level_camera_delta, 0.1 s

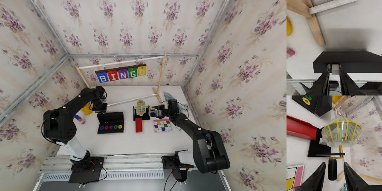R 85 654 395, -72 50 48, -5 -73 69, 44. L -324 677 384, -1 100 -2, 100 1 7, 24. Camera 791, 1 77 64, 100 -1 0

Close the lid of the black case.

R500500500500500500501 L501499502501500500494
